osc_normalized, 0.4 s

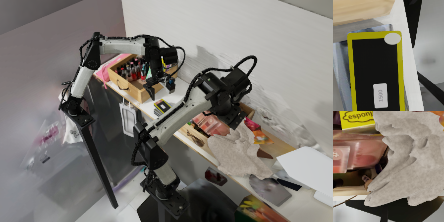R 269 -358 306, 47 -1 -88, -3 -100 0, 94. L 299 -8 143, -15 -34 -93, -98 19 8, 90. Camera -293 -592 1014, 47 44 -77, 68 -73 0

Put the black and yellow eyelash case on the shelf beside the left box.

[0.000, 0.000, 0.000, 0.000, 0.000, 0.000, -1.00, -0.022, -0.048, -0.244, 0.020, -0.004, 0.006, -0.89]
